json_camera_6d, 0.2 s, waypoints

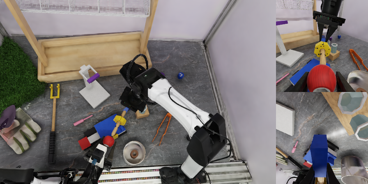R -45 64 778, -37 44 82, 86 50 11, 17. L -114 193 703, 38 -77 51, 91 41 -7, 43. Camera 865, 11 -43 -90
{"right": {"position": [-0.045, 0.064, 0.778], "rotation": [0.361, -0.740, 0.567, 0.856, 0.505, 0.113], "gripper": 0.017}, "left": {"position": [-0.114, 0.193, 0.703], "rotation": [0.150, -0.488, -0.860, 0.911, 0.407, -0.072], "gripper": 0.043}}

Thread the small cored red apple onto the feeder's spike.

{"right": {"position": [-0.045, 0.062, 0.779], "rotation": [0.368, -0.742, 0.561, 0.852, 0.510, 0.117], "gripper": 0.000}, "left": {"position": [-0.113, 0.192, 0.701], "rotation": [0.141, -0.487, -0.862, 0.909, 0.409, -0.082], "gripper": 0.037}}
